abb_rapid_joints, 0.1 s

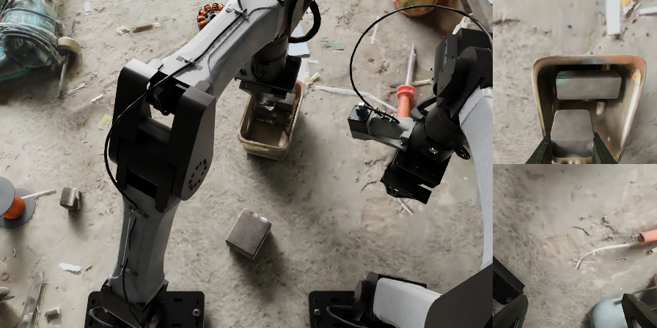R joints -13 79 65 -77 0 -72, 214 -237 149, -1 0 -100, 86 -50 -1, 89. L joints -29 127 113 -75 0 -12, 380 -21 101, 1 -2 -100, -28 -96 1, 36. Camera -2 9 724, 36 1 -93, 0 -100 -1
T_ROB_R: MoveAbsJ [-12.6,79.2,65.1,-76.7,0.1,-72.3], vmax, fine, tool0;
T_ROB_R: g_MoveTo 88.6;
T_ROB_L: MoveAbsJ [-28.9,127.0,113.1,-75.2,0.3,-12.4], vmax, fine, tool0;
T_ROB_L: g_MoveTo 35.5;

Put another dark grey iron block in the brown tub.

T_ROB_R: g_MoveTo 89.7;
T_ROB_L: MoveAbsJ [-28.3,128.8,112.2,-73.4,0.1,-12.0], vmax, fine, tool0;
T_ROB_L: g_MoveTo 0.0;
